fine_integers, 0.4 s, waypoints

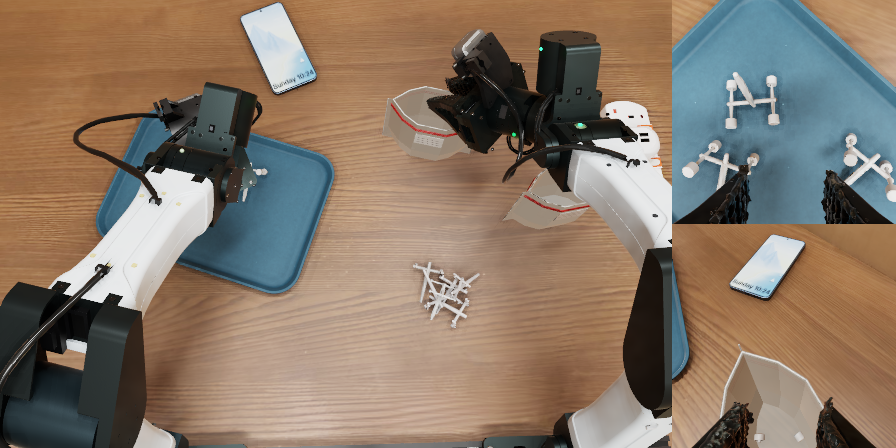R 460 -117 149, 56 61 -56, 73 -69 -1, 28. L 385 206 93, 44 23 -87, 39 -92 -4, 35. Camera 30 40 900, 32 -1 -95, -3 -100 0
45993,-11697,14904,-22804,-9749,-12066,2809,38512,20593,9342,-28494,-5699,-7329,3538

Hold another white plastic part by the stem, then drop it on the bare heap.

45997,-11724,14903,-22778,-9766,-12077,2752,38845,22736,6492,-28403,-6783,-6887,3536
